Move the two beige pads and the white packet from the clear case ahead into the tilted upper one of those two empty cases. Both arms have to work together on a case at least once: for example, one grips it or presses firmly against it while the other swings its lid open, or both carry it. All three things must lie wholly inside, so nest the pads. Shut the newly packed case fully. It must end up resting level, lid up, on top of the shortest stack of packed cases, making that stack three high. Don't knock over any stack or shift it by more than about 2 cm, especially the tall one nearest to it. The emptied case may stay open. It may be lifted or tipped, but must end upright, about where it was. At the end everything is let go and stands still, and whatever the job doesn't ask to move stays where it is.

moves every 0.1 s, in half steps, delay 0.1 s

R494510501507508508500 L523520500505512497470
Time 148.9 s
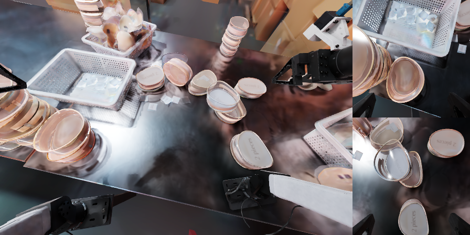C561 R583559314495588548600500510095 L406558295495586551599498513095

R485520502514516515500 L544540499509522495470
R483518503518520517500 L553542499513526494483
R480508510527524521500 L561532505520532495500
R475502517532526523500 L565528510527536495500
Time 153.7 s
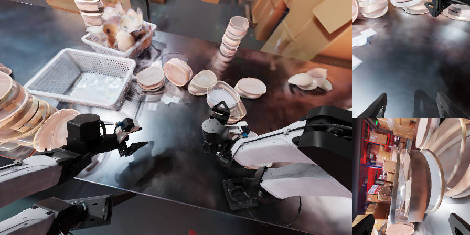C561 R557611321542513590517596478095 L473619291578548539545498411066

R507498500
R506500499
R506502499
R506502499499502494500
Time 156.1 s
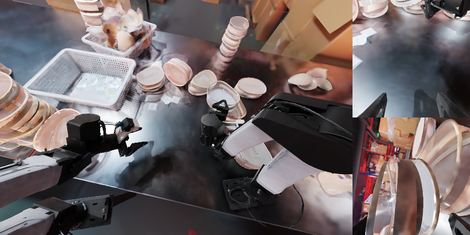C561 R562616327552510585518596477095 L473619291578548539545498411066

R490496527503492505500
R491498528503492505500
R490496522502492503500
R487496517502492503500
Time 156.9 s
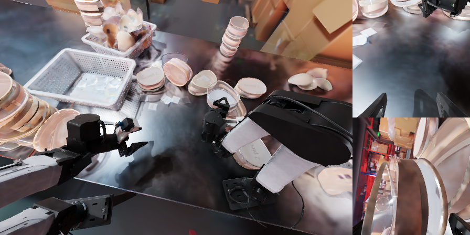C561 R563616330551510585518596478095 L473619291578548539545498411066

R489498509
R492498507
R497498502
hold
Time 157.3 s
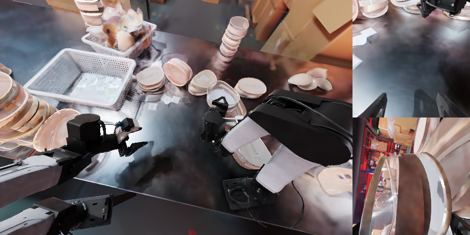C561 R561616332549511586518596478095 L473619291578548539545498411066

R500496500
R500494500
R500496500
hold
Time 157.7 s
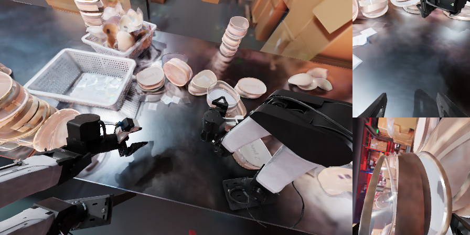C561 R561616332549511587517596478095 L473619291578548539546498411066

hold
hold
R500498500502502499495
R500498500502502499495
R500498500502502499492
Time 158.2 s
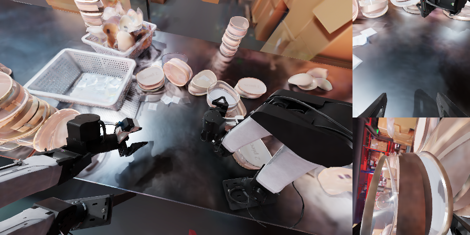C561 R561615332549511587517596478092 L473619291578548539546498411066

R502500499500502500492
R502502499499502498492
R502502499499502498492
R502502499499500498492
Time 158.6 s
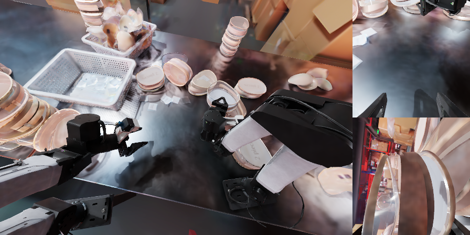C561 R561615332549511587516596479079 L473619291578548539546498411066

R502502499499500498492
R502504499499500498492
R501504497499500498492
R501502497499500498495
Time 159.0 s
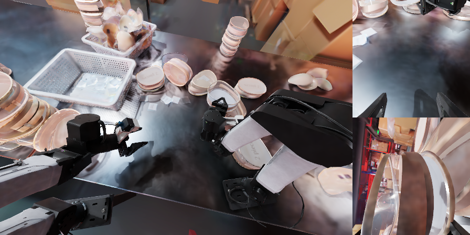C561 R561615332549511587516596479077 L473619291578548539546498411066

R502502499499500498506
hold
hold
hold
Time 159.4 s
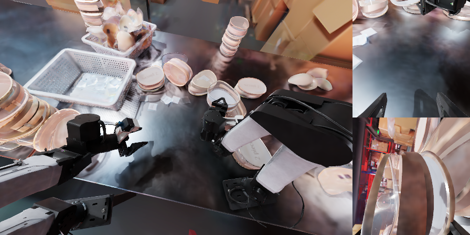C561 R561615332549510586517596479077 L473619291578548539546498411066

hold
R501484497
R501468497
R498432492
R493404488500498500500
R473422479495482503500
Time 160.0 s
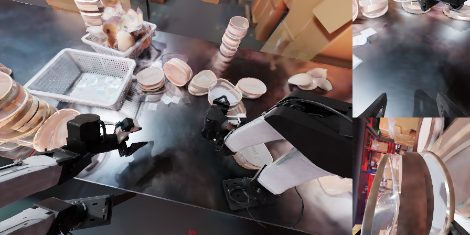C561 R561609332549510586516597480077 L473619291578548539546498411066

R450456472488466503500
R435498469482454501500
R428524466479446501500
R427532467479444503500
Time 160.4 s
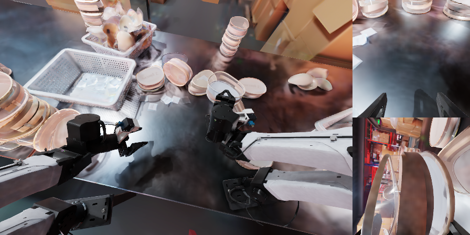C561 R555599327537512592516597481077 L473619291578548539546498411066

R422526468482442509500
R420520469484442512500
R418518465485442514500
R417518463485440514500
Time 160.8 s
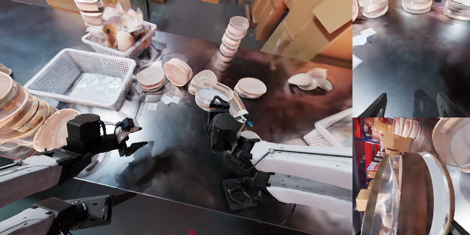C561 R546602322512520597520595478077 L473619291578548539546498411066

R415516463485440514500
R415514463485440514500
R412514459485438514500
R413512457487438513500
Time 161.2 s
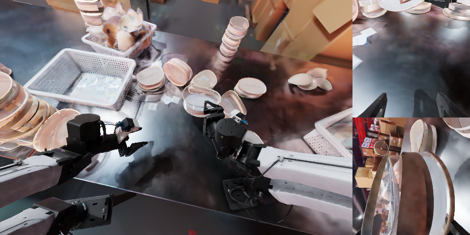C561 R535605318485527595522595476077 L473619291578548539546498411066

R414510454487436513500
R411506453487436513500
R411504453488436514500
R412502450488436514500
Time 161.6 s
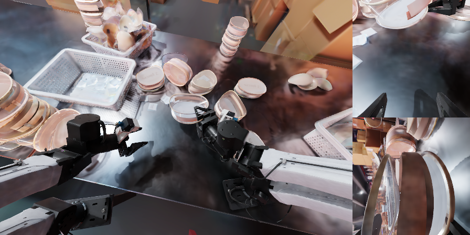C561 R523609311456534583525594475077 L473619291578548539546498411066

R414500451489436516500
R416508453491440517500
R418512456492442519500
R435500467497456518500
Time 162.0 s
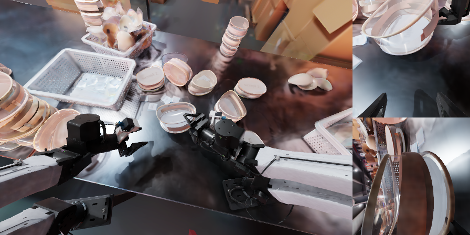C561 R515615305438540567530592473077 L473619291578548539546498411066

R454496478502470520500
R468492489508480521500
R476502496509486518500
R482498497509490515500
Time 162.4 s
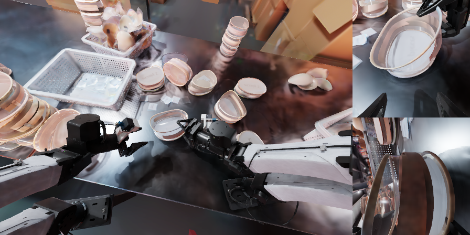C561 R510622302429542556532591472077 L473619291578548539546498411066

R480480502513492518500
R484484500509494515500
R487488498507494512500
R489492497506494510500
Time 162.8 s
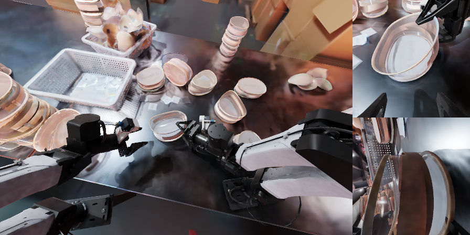C561 R509625302428539557529592475077 L473619291578548539546498411066

R491496496505494509500
R491500496502494508500
R492500495501494506500
R494498494500496504500
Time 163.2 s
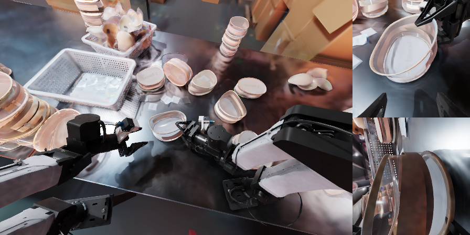C561 R508625303427536558527593477077 L473619291578548539546498411066

R496498493500496504500
R496498493499496503500
R495496491499494503500
R495496491499494503500
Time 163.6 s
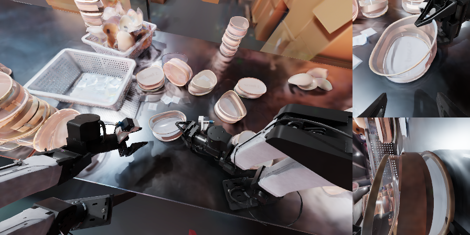C561 R508626303426535558527594477077 L473619291578548539546498411066

R496496493499494503500
R496498493
R495496496
R495496496
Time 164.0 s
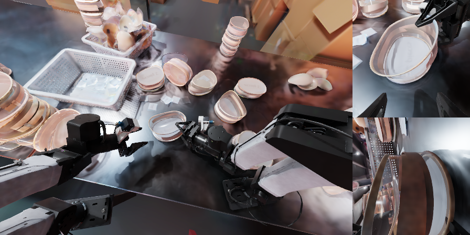C561 R508626302425535557527594477077 L473619291578548539546498411066

hold
hold
R500496504
R500496504
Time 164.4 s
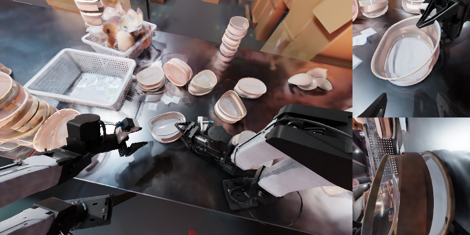C561 R508626301424535555527594477077 L473619291578548539546498411066

R500498504
R500498504
R500496504
R499498503
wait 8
R499496503501502502518
R501494502500502500518
R498498504491502489512
R495502503482500478500
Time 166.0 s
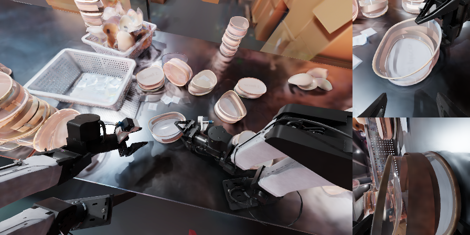C561 R508625302424535555527594477093 L473619291578548539546498411066

R500506500475500466500
R511526491467500457500
R533554473462500453500
R546568460463500454500
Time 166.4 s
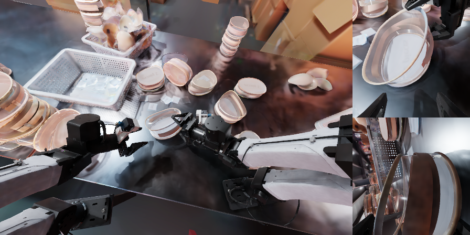C561 R505618305427542554532591473094 L473619291578548539546498411066

R550562458470500462500
R541544464479500473500
R533528473487500482500
R528520476490500487500
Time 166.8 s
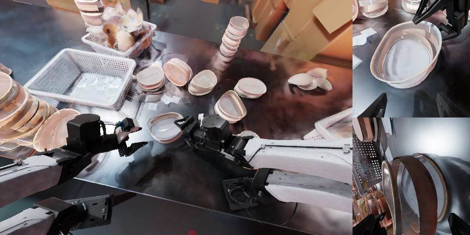C561 R510624301434557549544582463094 L473619291578548539546498411066

R530518477492500491500
R531518474492500491500
R528520474492498491500
R523518479492498491500
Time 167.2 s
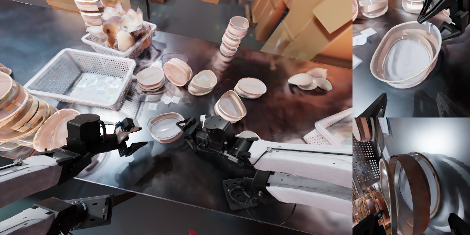C561 R512624299435559548545581462094 L473619291578548539546498411066

R519518481493498492500
R517520485493498492500
R517518485493498492500
R515516486493500492500
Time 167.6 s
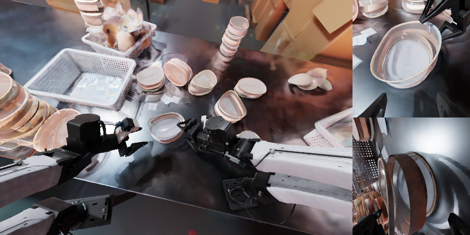C561 R513624299435559548546580462094 L473619291578548539546498411066

R512516486494498494500
R511514487494498494500
R508512490
R503506493
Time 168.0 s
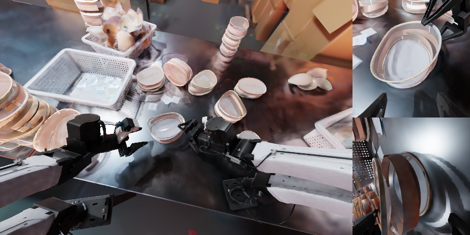C561 R514626297437562546548578461094 L473619291578548539546498411066

hold
hold
hold
hold
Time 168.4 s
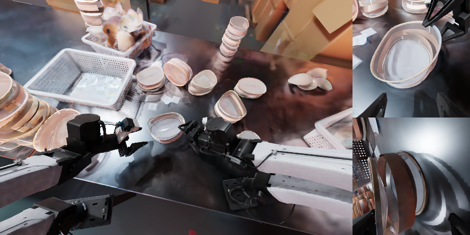C561 R515626297437563546549577460094 L473619291578548539546498411066

R516480492501498502495 L506518506500496500500
R534462482501494502495 L513538513500492500500
R539468495501478502492 L518556517500490500500
R533494508498462497492 L515558526502486499500
R525528515495448491492 L518534534508486498500
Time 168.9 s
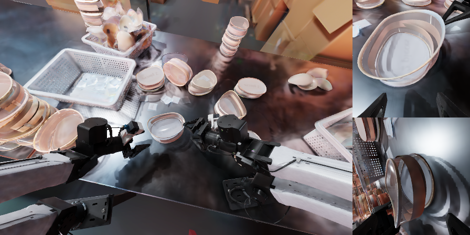C561 R521619299434559546547581465084 L475629291577552538547495412066

R510528513496436493492 L519514540511486496500
R498506513501430502492 L520500537513490494500
R494490520507428508492 L519498535511492496500
R488492519507428508492 L513494529510494497500
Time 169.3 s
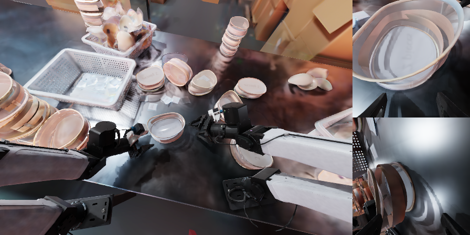C561 R526625304428565526559576474072 L478633293575551541550496413066

R488500514504428507492 L509490527507494496500
R484504512502430508492 L503490521505494497500
R483506510501432506492 L503494517503496498500
R484508508499438505492 L501496513
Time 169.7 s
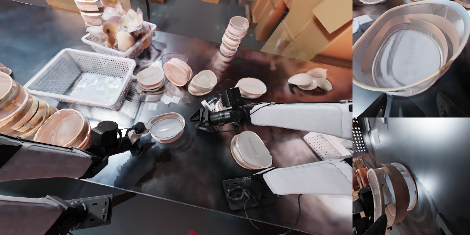C561 R525626310423564507563577492062 L479632295575550543551498414066

R485506502497444507492 L503496512
R491506496494454506492 L502498511
R496502486491468505492 L500500507
R496502486491474505492
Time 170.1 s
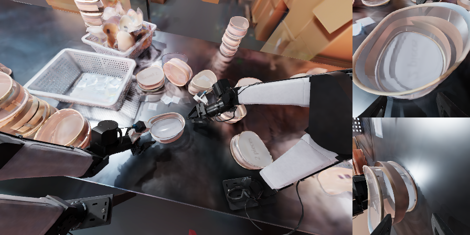C561 R523628315424564489563577511050 L479632296575549544552498414066

R496500489491476505492
R493502500491476505492
R494504501490476503493
R494504501489478504500
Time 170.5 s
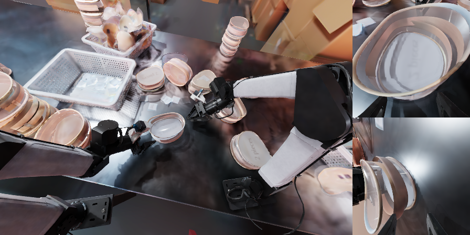C561 R522628316425564481561577519039 L479632296575549544552498414066

R496502493489484504500
R499500487489490504500
R499498482488494503500
R497498488489498504500
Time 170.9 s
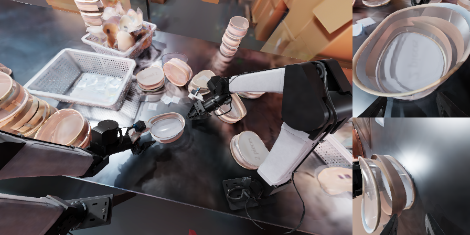C561 R522629317427564475559577524036 L479632296575549544552498414066

R498498492489500504500
R496500493489500504500
R497500495490500503500
R498498497494500501500
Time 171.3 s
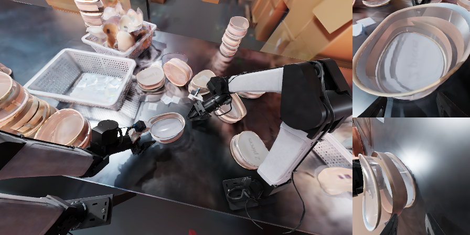C561 R522629316427562472558578522036 L479632296575549544552498414066

R498496497
hold
hold
hold
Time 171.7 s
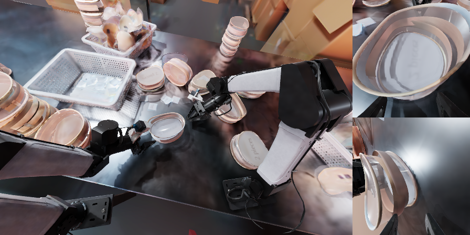C561 R522629316427561471558579521036 L479632296575549544552498414066

hold
R495498499
R489498497
R484496496
R482496497
R481496495
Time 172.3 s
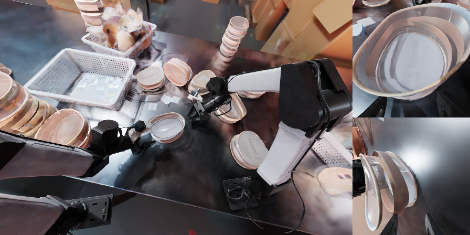C561 R521629316427561471558579520036 L479632296575549544552498414066

R481494495
R484494496
R484494496
R484494496
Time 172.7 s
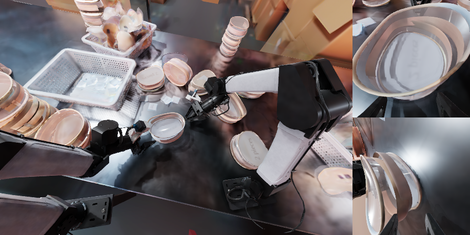C561 R519629315427561470558579520036 L479632296575549544552498414066

R484494493
R484494493
R484494493
R484494493
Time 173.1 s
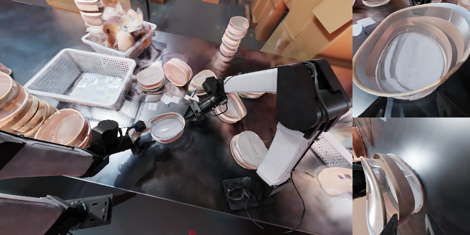C561 R517629315427561470558579519036 L479632296575549544552498414066

R484492493
R483492491
R479492492
R500500500500500500500
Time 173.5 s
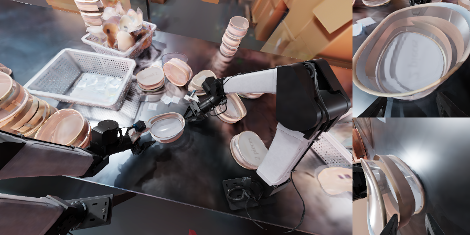C561 R517629315427561471559579518036 L479632296575549545552498414066

R500500500
hold
hold
hold
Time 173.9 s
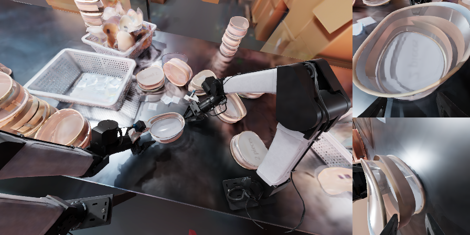C561 R517629315427561471559579517036 L479632296575549545552498415066

R492492498504498502500
R488486496506496506500
R482468494503496512500
R479450492501496518500
R468426489497498530500
R457406484493498542500
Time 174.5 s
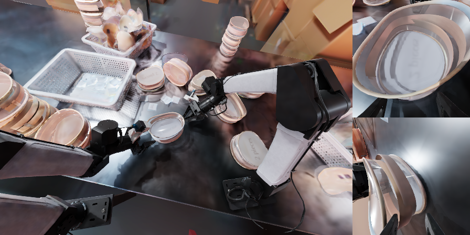C561 R516628315426560470557580517036 L479632296575549545552498415066

R445394479489498551500
R440394473486498555500 L503498498
R434402468485498556500 L503498498
R431408462484498554500 L504498500
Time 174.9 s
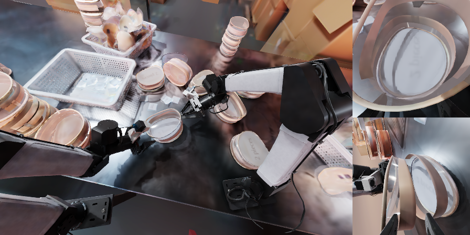C561 R511616314414541468539591512036 L479632297575549545552498415066

R448436468489498539500 L504498500
R467460480493496523500 L504496500
R481478492500498512500 L505492501
R490490495 L505490501
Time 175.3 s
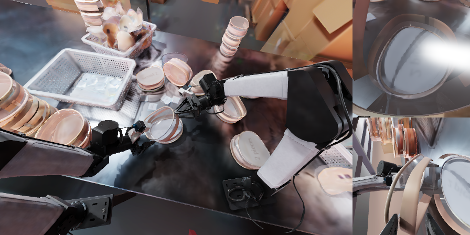C561 R504607310408522466521598505036 L479633296574550544553497415066

R491494494 L504490502
R492496491 L502492503
R495498491 L502492503
R496498493 L502492503
